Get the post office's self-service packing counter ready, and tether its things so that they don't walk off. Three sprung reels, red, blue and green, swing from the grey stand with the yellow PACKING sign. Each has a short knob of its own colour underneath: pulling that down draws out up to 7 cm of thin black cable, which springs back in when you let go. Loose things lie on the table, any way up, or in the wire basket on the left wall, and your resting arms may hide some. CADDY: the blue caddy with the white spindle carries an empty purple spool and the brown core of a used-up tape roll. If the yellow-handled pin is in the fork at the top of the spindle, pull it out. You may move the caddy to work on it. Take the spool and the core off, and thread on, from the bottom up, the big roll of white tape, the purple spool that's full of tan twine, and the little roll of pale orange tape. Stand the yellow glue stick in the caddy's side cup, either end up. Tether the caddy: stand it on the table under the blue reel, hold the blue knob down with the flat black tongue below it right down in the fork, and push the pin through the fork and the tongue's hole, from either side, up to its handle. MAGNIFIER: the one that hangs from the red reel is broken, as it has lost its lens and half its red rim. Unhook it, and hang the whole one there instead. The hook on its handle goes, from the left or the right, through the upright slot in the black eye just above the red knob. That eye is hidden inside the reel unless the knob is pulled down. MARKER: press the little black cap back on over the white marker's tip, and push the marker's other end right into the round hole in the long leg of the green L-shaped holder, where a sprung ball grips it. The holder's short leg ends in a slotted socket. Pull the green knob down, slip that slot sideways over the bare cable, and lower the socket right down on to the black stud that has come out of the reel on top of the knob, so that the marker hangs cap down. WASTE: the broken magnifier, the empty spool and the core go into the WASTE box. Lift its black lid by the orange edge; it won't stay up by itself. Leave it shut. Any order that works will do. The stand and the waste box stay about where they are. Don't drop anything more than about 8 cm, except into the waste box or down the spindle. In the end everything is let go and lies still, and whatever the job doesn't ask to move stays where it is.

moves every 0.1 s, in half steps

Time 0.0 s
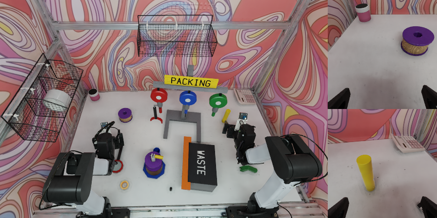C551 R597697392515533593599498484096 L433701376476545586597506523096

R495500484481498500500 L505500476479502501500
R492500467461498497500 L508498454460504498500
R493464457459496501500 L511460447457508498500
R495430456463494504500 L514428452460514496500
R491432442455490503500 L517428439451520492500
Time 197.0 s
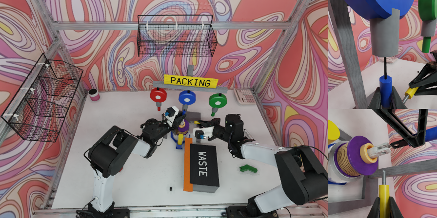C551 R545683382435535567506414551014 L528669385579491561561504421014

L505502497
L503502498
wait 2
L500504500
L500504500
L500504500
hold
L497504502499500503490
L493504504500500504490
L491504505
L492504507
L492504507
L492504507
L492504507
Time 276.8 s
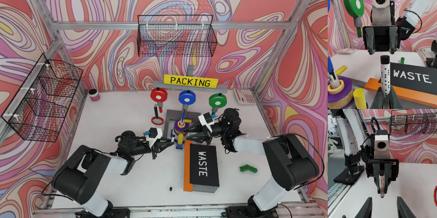C551 R525663352402500481481502598034 L513671349598501520520498402009

R505502497
hold
hold
hold
hold
R487520494493510483500 L464534491481490518492
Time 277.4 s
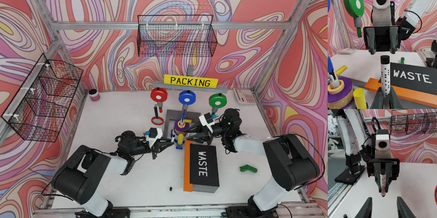C551 R525663352402501481481503598034 L513671349598502520520498402009

R477542488487518466500 L431568481461480537492
R470550469485524451500 L412550477461474540492
R468556454486524441500 L415538478464474537492
R474562436487524431500 L418540474463476536492
R479560429488524424500 L418542472460476535492
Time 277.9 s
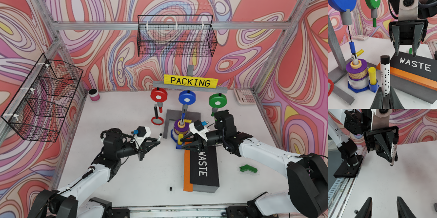C551 R521667344403523490493513599034 L498668347592517535536497407009

R484552433488524421500 L416532468462478534492
R489546439486526422500 L413526463462478534492
R499554454487526419500 L408522462463476536492
R502560464486526418500 L404522455461476537492
R506556475487526419500 L396516462461472537492
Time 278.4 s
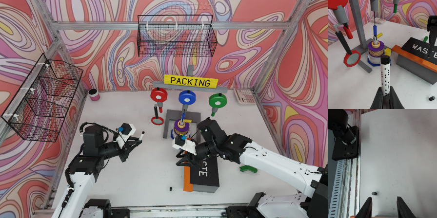C551 R516674328425566495511519598034 L477662345577539551557497418009

R508556482487526419500 L390508467460468535492
R511556487490526420500 L396502473463468531492
R512550488491524422500 L404496475467470527492
R512548488493524421500 L424502478470476520492
R512548488493524421500 L438506481471478515492
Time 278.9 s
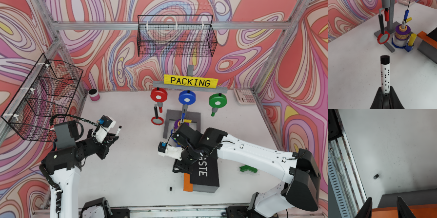C551 R514681324458591496528517594034 L457654345554555564575504433009

R511550484491524422500 L463508485477488509492
R513550478491524422500 L481506491484494505492
R505552474492522423500 L495510491487498501492
R499552466493518425500 L499514491487500498492
R476556468496512438500 L500516493489500497492
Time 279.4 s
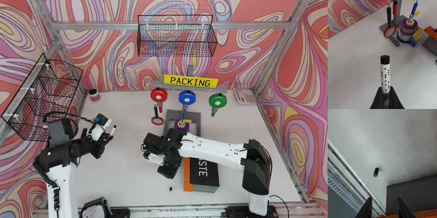C551 R508691320502600493545506589034 L452652344547561564578505438009

R463558469498508450500 L501514495491500496492
R481570476498504462500 L501514495491500496492
R505580481497502467500 L502514496491500496492
R532558479494502474500 L502512496491500496492
R540538477491500477500 L502508496494500497492
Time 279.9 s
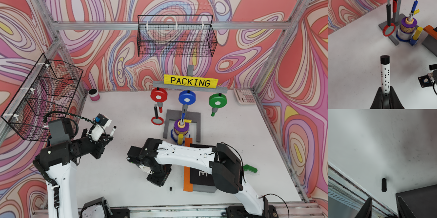C551 R504702317519598489549500587034 L452654344548562562578502438009

R532522479493498483500 L502504496
R519512484496498489500
R512506488498498492500
R512506488498498492500
R512506488498498492500
R509506488498498492500
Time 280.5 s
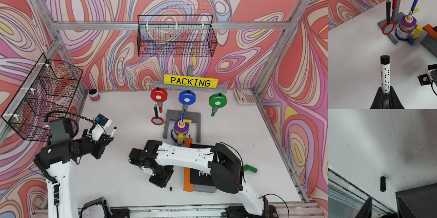C551 R506703316522597488549500587034 L452655344548563561578500438009

R509504488498498492500
R508504490498498492500
R508504493497498495500
R505506497
R503506501
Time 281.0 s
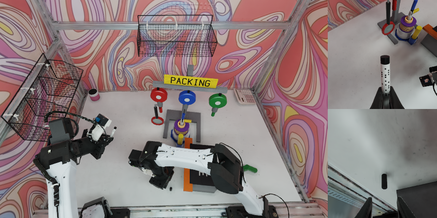C551 R507703315524596488548499588034 L452655344548563561578500438009

R502506499
R502506499
hold
hold
hold
R498512501502500503500
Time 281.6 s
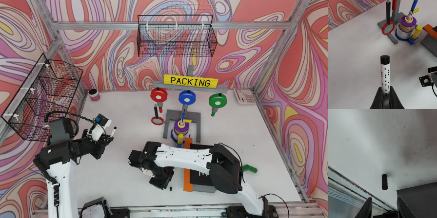C551 R507704314525596487548499588034 L452655344548563561578500438009

R496522500502500508500
R497534499502500508500
R496534500503500510500
R496530500503500510500
R499528498503500510500
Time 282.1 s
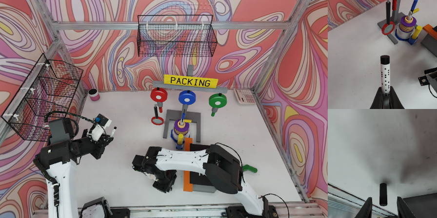C551 R511712313528595486548499588034 L452655344548563561578500438009

R497518499503500510500
R493508500503500510500
R485496502504500511500
R483490503504500511500
R486488504503500510500
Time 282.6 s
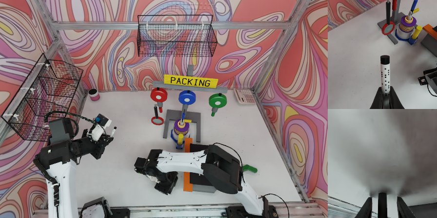C551 R512716312528595486548499587034 L452655344548563561578500438009

R488486503503500510500
R488486503503500510466
R489486502502500508466
R489486502502500508487
R492488502503500505490
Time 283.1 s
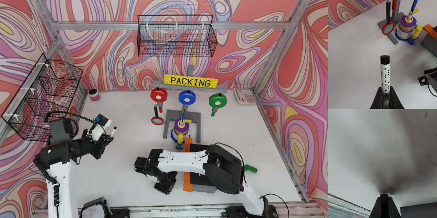C551 R511715313525596487548500588010 L452655344548563561578500438009

R496494500501500502490
R500498500500500500490
R510460497499500494490
R518418494497500490490
R508402498500500496490
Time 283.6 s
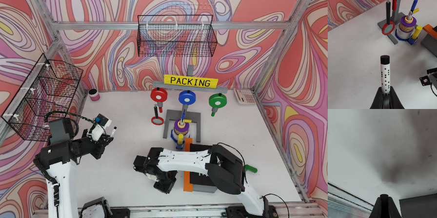C551 R511709313525596487548500588010 L452655344548563561578500438009

R498404501501500502490
R504438500
R511472498
R514492496498500492490
R511496498499500494490
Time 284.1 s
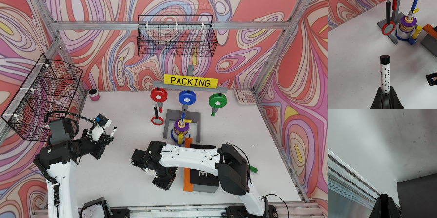C551 R510700313523597488548500588010 L452655344548563561578500438009

R506498499
R506498499
R504498500
hold
hold
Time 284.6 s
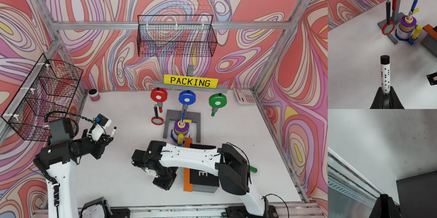C551 R511699313524596487548500588010 L452655344548563561578500438009

hold
hold
hold
hold
hold
R500504500
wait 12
R498500513514502508490 L523492512495490475492
R496500525530506515490 L546484524489480451492
R505480527539508523490 L568482529483478436492
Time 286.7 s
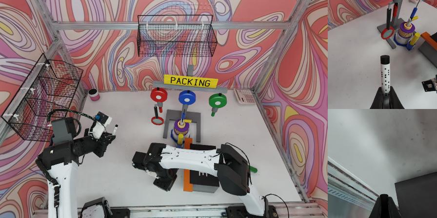C551 R511701313525596490549496587010 L454654345550560562580494441009

R506448526544508532490 L578482530477478430492
R505416527548508541490 L579482535474478429492
R506408529550508545490 L576482539474476429492
R508410533550508545490 L578480538476474428492
R508416537550508542490 L578474538478474427492
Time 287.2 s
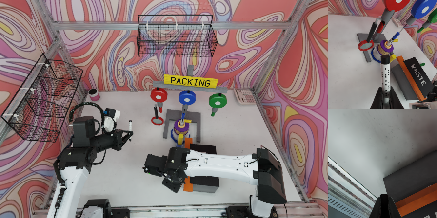C551 R517689315506598517553482583010 L473654350568544558572448455009

R504414542550510542490 L580474541478474427492
R503412545551510544490 L577474548478472427492
R502408550551508544490 L576472546478472427492
R501404553553508546490 L575466544480472426492
R501402564553508546490 L570462540481472425492
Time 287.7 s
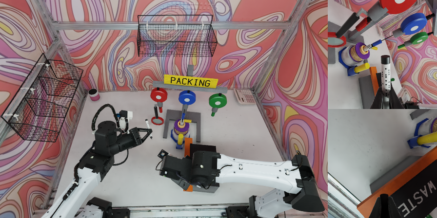C551 R520675321487589543560473575010 L492655353578527557547415475009

R503400572554508545490 L568460536482472422492
R501396576555506546490 L566468533481474428492
R499392577556506548490 L564474530481476432492
R501390581556508548490 L555476526484478442492
R501388581556508551490 L545480522486480448492
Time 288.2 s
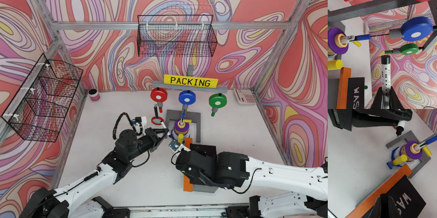C551 R523664329472572563566467568010 L507658355580513559519402495009

R507390582555510549490 L532486518489482462492
R511394582553510550490 L524494516493484472492
R510402576549508548490 L511484519500486481492
R508408569544504546490 L504474523505486485492
R509416562539504542490 L496470521507488489492
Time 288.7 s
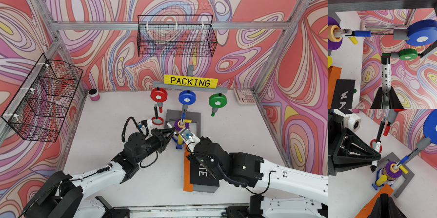C551 R527655342463550578574465557010 L514660357578508562506400505009

R510422557537504539490 L496468516508490490492
R509424543530504536490 L498468513509492492492
R508424537525504534490 L500470512510494494492
R504426526521502532490 L499470510510494494492
R502436515517502529490 L499470510510494494492
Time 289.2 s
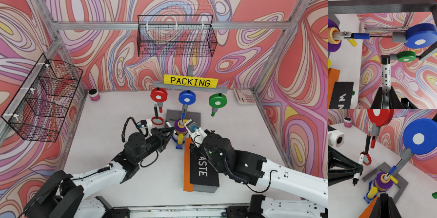C551 R530651350462537584580467551010 L513659358576506564504400505009

R500446507514500524490 L501474509509496495492
R501450506513500522490 L500482507505498497492
R501452506512500521490 L499492503
R501452506512500521490
R501456506513502518490
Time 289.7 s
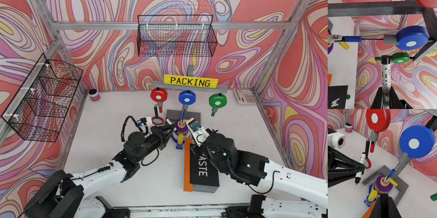C551 R530648350460533585581469550010 L513656359576502565501400502009

R499466505511502514490
R497478506506500510490
R499486505504502507490
R499492503
R498496501
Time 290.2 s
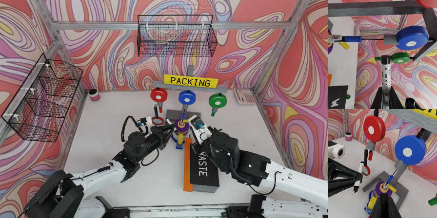C551 R530644351458528587583472549010 L513656359576502565501400502009

hold
hold
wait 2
R487516487500502504490
R474530476502506511490
R460552461501500509490
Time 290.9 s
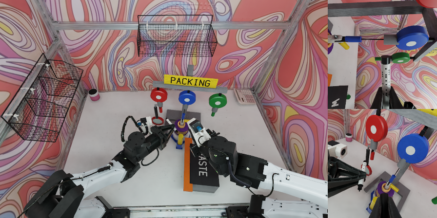C551 R527647348458527587583473549010 L513656359576502565502400502009

R455562455500494504490
R464548470499494503490
R472532484499496503490
R483508503
R493498511502500503490
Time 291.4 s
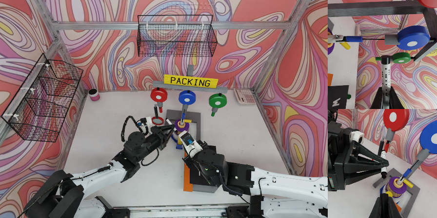C551 R522655344455527585581472552010 L513656359576503565502400502009

R496496509
R497498506
R496502505
R498504504
R497506502
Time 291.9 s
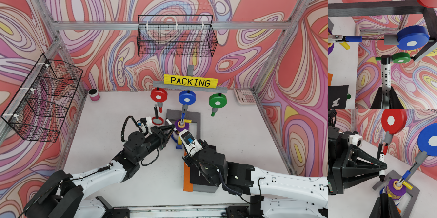C551 R522654344455526585581473551010 L513656359576503565502400502009

R496506500
R496506500
R496506500
R498502501
hold
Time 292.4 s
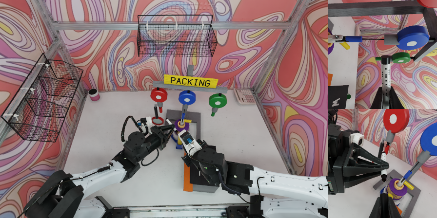C551 R521655344454526585581472552010 L513656359576503565502400502009

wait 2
R496498505
R492498510501498502490
R490498515500500500490
R490496518
R490492511
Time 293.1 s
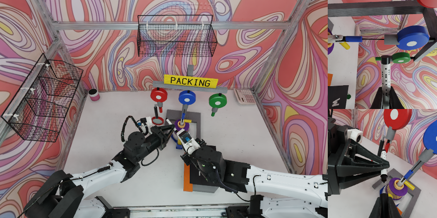C551 R520658347455528585580471552010 L513656359575503566502400502009

R491484505
R492478502503500505490
R495478503503500505490
R495478503501500506490
R495478503501500506490
R495478503501500506490
R497484502
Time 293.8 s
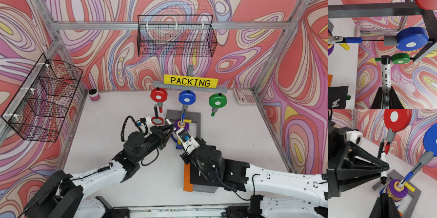C551 R520657347454528585580471552010 L513656359575502566502400502009

R497492499
R497492499 L502504499
R497494499 L502504499
R497494499 L502504499
R498494501 L502506499
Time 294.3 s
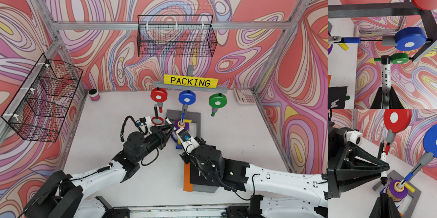C551 R520656347454528585580472552010 L513655359575502566501400501009

R500494500 L502506499
R500496500 L502506499
R500496500 L503508501
R499496498 L501508502
R499496498 L499506503
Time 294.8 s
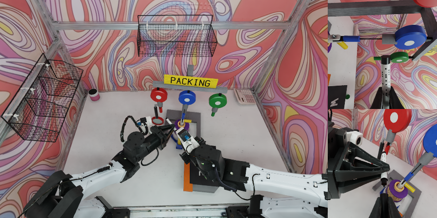C551 R520656347454528585580472552010 L513655358576501565501400501009

R500496500 L499506503
R500496500 L499508503
R500496500 L499506503
L498506504
L498506504
L498506504
L499506503
L499506503
L501506502
R495498508 L499506503
R490500515 L499506503
R486500520 L501506502
R484498524
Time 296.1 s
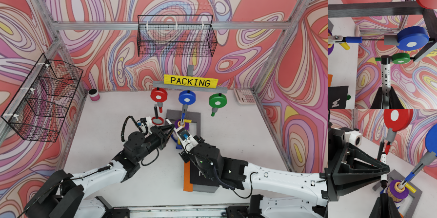C551 R519657349455529584580472553010 L513656359575503566502400502009

R485496518 L509498488502506499492
R489494513 L519496477502514499492
R490494511 L524496470502518499492
R490494511 L528496465502522499492
R491494512 L530496464502524499492
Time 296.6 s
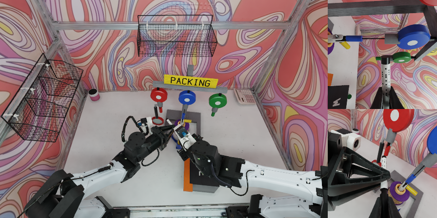C551 R518657351455529584581473552010 L514657358576503565503400501009

R493494511 L528496465501524497492
R491486512506500503490 L539496444501536497492
R489480513509500507490 L553494425501548497492
R488476514507500508490 L561494411501556497492
R488472514508500509491 L569494397500562496492
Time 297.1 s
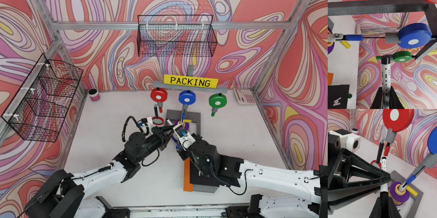C551 R517658351455529585581473552010 L514657358576503565503400501009

R489470516508500509491 L571494393500566496492
R487470517509500511491 L574494389501568497492
R486470515509500511491 L572494390501568497492
R486470515509500511491 L572494390500568496492
R488468514509500511491 L571494393500566496492
R488470514509500511491 L570494391500566496492
R488468514509500511491 L570494391500566496492
R488468514509498511491 L570494391501566497492
R488468514509498511491 L570494391501566497492
R488468514509500511491 L570494391500566496492
R488468514509498511491 L570494391500566496492
R488468514509500511491 L570494391501566497492
R488468514509498511491 L570494391501566497492
R488468514509498511491 L570494391501566497492
R488474512507498508491 L554494415500552496492
R488480507506498506491 L540494437501540497492
R487484505505498504491 L524494458501526497492
R487486505504496502491 L507494480501512497492
R489488504 L499494491501506497492
R489490502 L492494502501498497492
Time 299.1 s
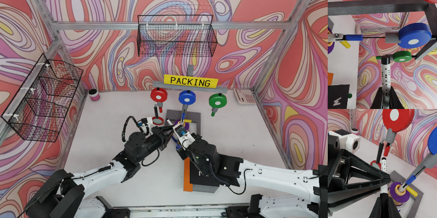C551 R517658352455529585581473552010 L514657358576503564503400501009

R493490500 L491494505501496497492
R494490497 L490494506501496497492
R494490497 L491494505
R494490497 L493494504
R495490499 L493494504
R495490499 L493494504
R496492500 L493494504
R497492499 L493496504
R497494499 L495498503
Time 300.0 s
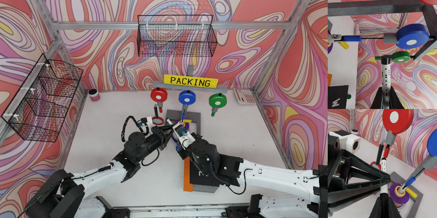C551 R517657352455528585581472552010 L514656358576502565502400500009

R497496499 L495498503
L496500500
L497502502
L497504502
L498504501
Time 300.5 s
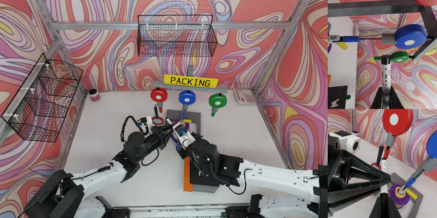C551 R517656352455527585581473552010 L514655358576501565502400500009

L498504501
L498506501
L498506501
L498506501
L498506501
L498506501
L498506501
L498506501
L498506501
L498504501
R501502497501500497520 L498504501
R501502497501500497520 L498504501
R502504499499500498516
R507520500497502490500 L510472494511504496492
R507528500495504487500 L515452494515506491492
